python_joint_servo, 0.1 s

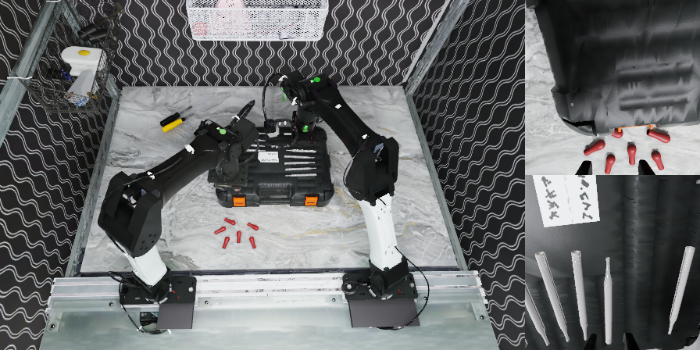R joints 27 132 130 -85 3 -59, 410 -102 133, 6 0 -100, 100 -7 6, 17. L joints -37 99 81 -68 -2 -31, 266 108 131, 7 -1 -100, -11 -99 0, 28. Camera -148 40 944, 48 -2 -88, -2 -100 2
right.servo_j([0.472, 2.302, 2.269, -1.480, 0.045, -1.027])
right.gripper.move(0.017)
left.servo_j([-0.646, 1.731, 1.411, -1.181, -0.030, -0.537])
left.gripper.move(0.028)

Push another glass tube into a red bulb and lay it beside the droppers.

right.servo_j([0.477, 2.310, 2.276, -1.484, 0.048, -1.028])
right.gripper.move(0.016)
left.servo_j([-0.693, 1.636, 1.312, -1.138, -0.080, -0.862])
